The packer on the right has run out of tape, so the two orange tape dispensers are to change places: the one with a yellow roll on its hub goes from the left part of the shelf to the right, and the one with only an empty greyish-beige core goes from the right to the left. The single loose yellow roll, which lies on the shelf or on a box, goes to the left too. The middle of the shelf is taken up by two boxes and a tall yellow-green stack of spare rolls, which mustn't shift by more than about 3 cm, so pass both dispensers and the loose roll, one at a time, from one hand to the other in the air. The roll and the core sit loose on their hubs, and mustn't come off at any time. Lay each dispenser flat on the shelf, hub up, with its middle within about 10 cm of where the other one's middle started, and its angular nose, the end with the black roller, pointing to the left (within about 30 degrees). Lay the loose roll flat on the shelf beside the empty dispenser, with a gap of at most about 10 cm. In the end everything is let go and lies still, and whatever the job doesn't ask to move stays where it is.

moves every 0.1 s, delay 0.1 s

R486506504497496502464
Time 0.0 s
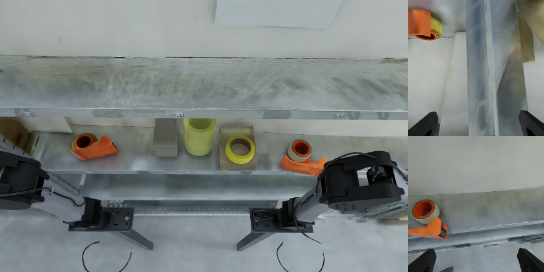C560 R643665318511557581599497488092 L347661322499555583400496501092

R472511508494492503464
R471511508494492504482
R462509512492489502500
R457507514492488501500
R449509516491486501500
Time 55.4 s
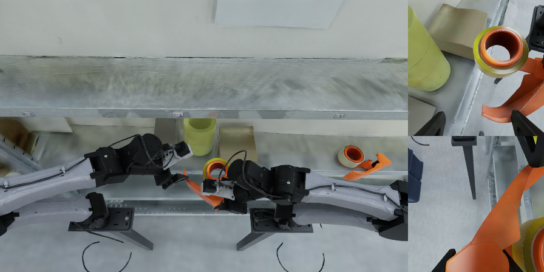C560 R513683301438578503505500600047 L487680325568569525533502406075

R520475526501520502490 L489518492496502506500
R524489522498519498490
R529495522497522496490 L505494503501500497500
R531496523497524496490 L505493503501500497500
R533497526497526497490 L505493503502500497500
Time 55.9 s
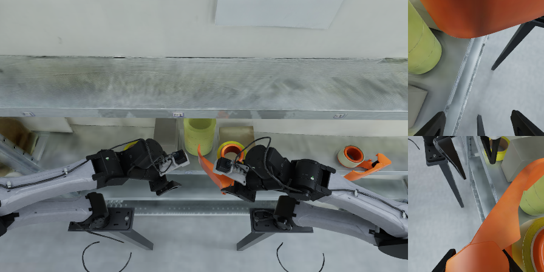C560 R519672311436574521527497596047 L482688321561577520531500405075

R534498527497528498490 L505493503502500497500
R537509526496528497490 L505493503502500497500
R538517524495528496490 L505494503502500497500
R537522521494525496490 L504494503501500497500
R534528518493521496490 L503495502
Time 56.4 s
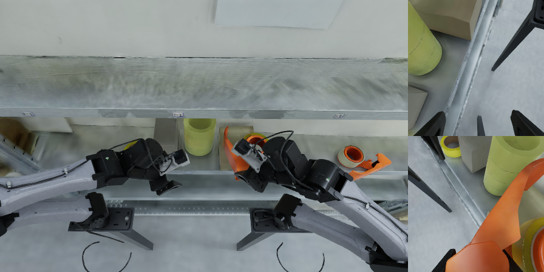C560 R532670322446573541558497581047 L482687322562576520531500405075

R534529520493521498490 L502496502
R531526522495520500490 L502497501
R519520514496511501490 L501497500
R517519514498509501490 L501498500
R519518518500510502490 L501498500
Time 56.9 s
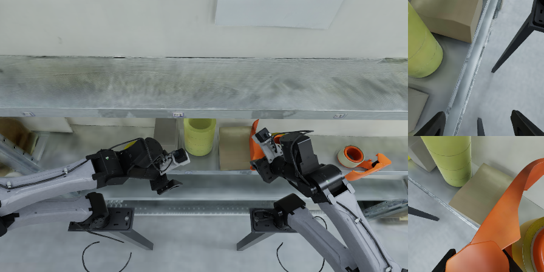C560 R547675331462574555581498558047 L483687322563575520531500405075

R517517518500510502490 L501498500
R518519520500510502490 L501498500
R519520522499510502490
R520522523499510502490
R523525524498512502490
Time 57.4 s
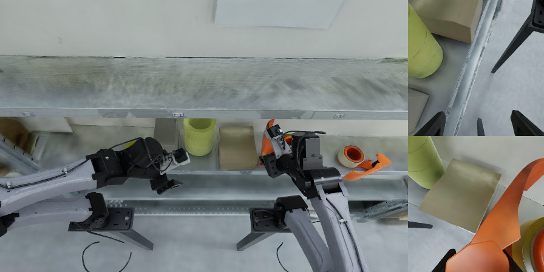C560 R558680337475575561591498540047 L483686322563575520531500405075

R524525524499511503490
R524523524501511503490
R526523525502512503490
R526522526502512503490
R528523527502513503490
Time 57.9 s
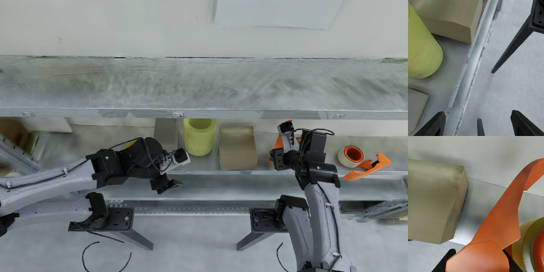C560 R570688345488576563598499520047 L483686322563575520531500405075

R529523527502513502490
R528522524503512502490
R527519522503512501490
R524517518504511501490
R517513515504509501490
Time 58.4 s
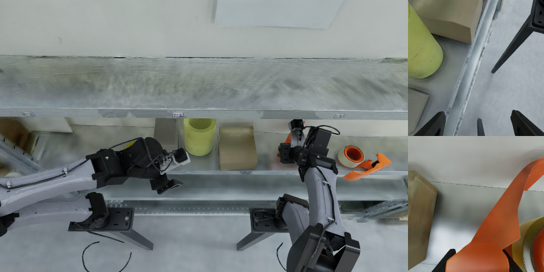C560 R581696352497577563600500505047 L483686322563575520531500405075

R515513511503509502490
R513513509501508502490
R513513507501508502490
R511514505500508502490
R511513504500507502490
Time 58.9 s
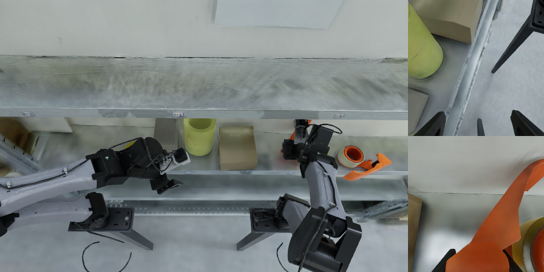C560 R586697356502576565600499498047 L483686322563575520531500405075

R510513504500507502490
R510514503500507502490
R508513503500506502490
R506512501500505502490
R504511500500505502490
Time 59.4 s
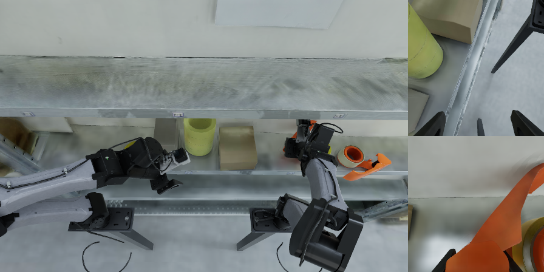C560 R589699358505575566600499493047 L483686322563575520531500405075

R503511498500504502490
R502511498499504502490
R502512497499503502490
R502511497499503502490
R501510497499502502490
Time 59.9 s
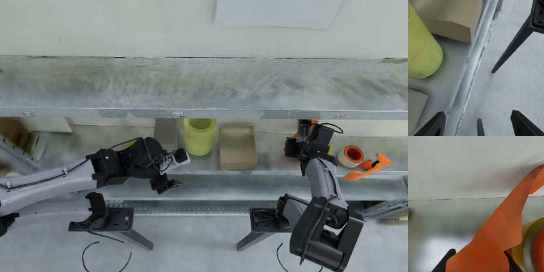C560 R590699358507575566600499491047 L483686322563575520531500405075

R500506499
hold
hold
hold
hold
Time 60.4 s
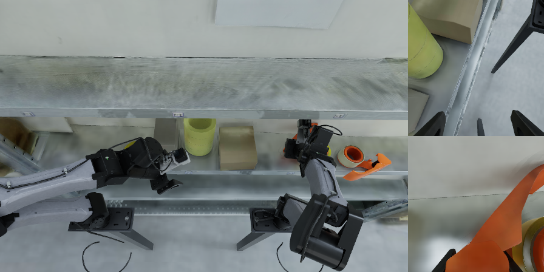C560 R590701358507575566599500490047 L483686322563575520531500405075

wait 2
R496509499501497502490
R493518499504494503490
R495522498504495503490
R497518501505496501490
R500506506506498500490
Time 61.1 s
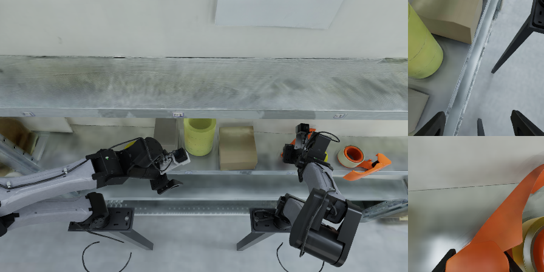C560 R590708356505575566599502490047 L483686322563575520531500405075

R501505503504499500490
R499503501
R497503499
R496503499
R496503498
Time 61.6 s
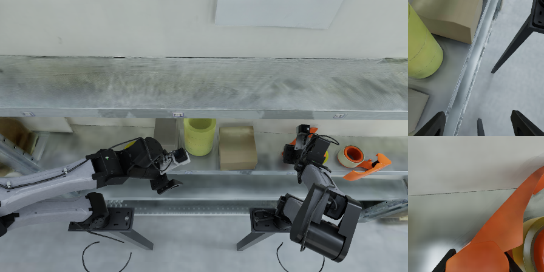C560 R591709358507572570599501489047 L483686322563575520531500405075

R496503498499498502531
R495503498499498502531
R495503498499498501527
R495505496497498502500
R495505496497498502500
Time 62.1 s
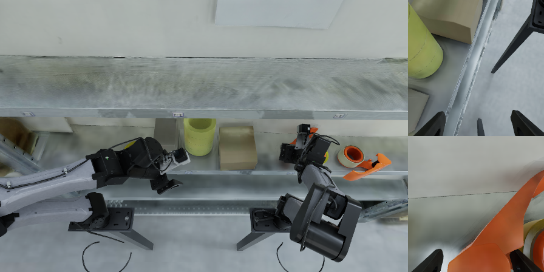C560 R592708358507570571599501489076 L483686322563575520531500405075

R496506496497499502500
R496496492497499501500
R496487489498499501500
R496476481
R497468477
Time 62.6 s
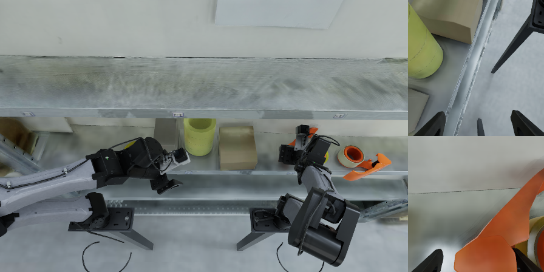C560 R590707356505571570600502491076 L483686322563575520531500405075

R501464473498501501500
R502466470496502501500
R515479475492504503500
R525491482490506504500
R530499489489506504500
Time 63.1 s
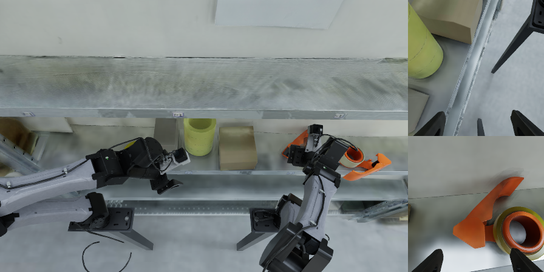C560 R596693349511569571599500485076 L483686322563575520531500405075

R532499495492505502473
R536493499496504499473
R541486502499505497486
R531486504500503497500
R533487504500503496500
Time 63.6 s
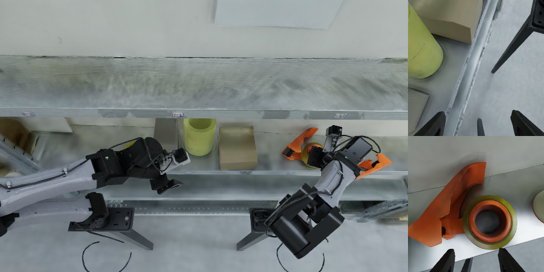C560 R610695346515578561597502474050 L483686322563575520531500405075

R538488503499505496500
R548489503498507495500
R538488504499505495500
R536492501498505495500
R534495498496506496500
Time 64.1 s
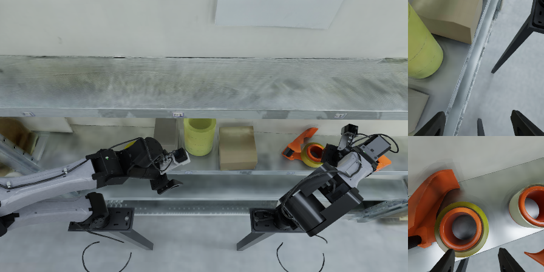C560 R622695346518580558595502468050 L483686322563575520531500405075

R536498496495507497500
R534498496496507497500
R528496497497506497500
R524497497497505497500
R521496498497504497500
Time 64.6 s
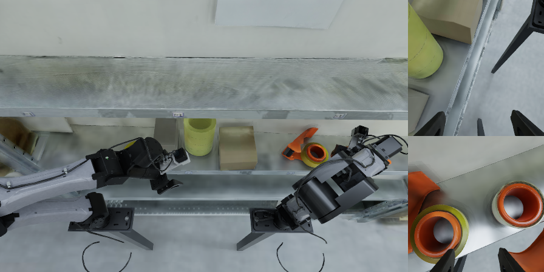C560 R631697344520582553593502462050 L483686322563575520531500405075

R520497497498504498500
R519498497498504498500
R518498497498503498500
R518498498498503498500
R517496499498503498500
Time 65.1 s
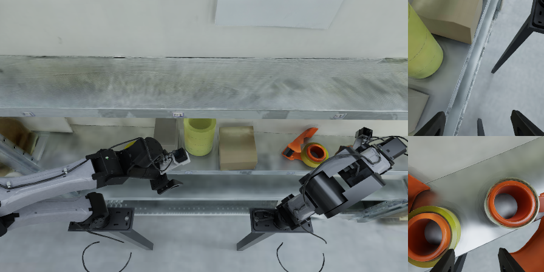C560 R634699343520584551591503460050 L483686322563575520531500405075

R514495499499503497500
R512494499499502497500
R511494499499502497500
R510494499499502497500
R509494499499502497500
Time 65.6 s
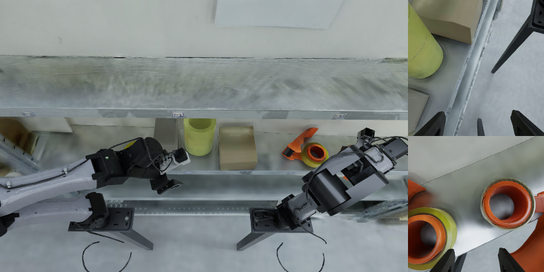C560 R636699343520584550591503459050 L483686322563575520531500405075

R508495499
R506497499
R503499499
hold
hold
